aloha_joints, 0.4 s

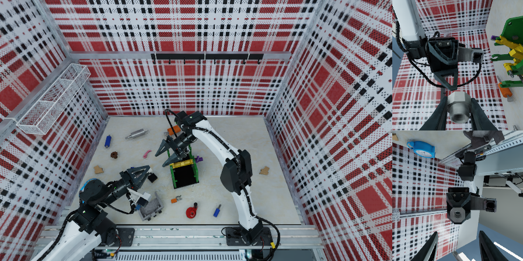R joints 37 122 124 -88 -68 87, 234 68 271, -54 76 -37, -78 -61 -11, 51. L joints -30 22 16 9 21 96, 195 124 254, 63 -78 4, 11 4 -99, 27. Camera -124 -71 879, 65 0 -76, 0 -100 0
[-0.518, 0.389, 0.279, 0.155, 0.367, 1.674, 0.29, 0.645, 2.131, 2.162, -1.536, -1.192, 1.524, 0.54]

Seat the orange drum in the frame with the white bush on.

[-0.523, 0.383, 0.284, 0.143, 0.352, 1.675, 0.00, 0.645, 2.123, 2.161, -1.537, -1.192, 1.518, 0.56]
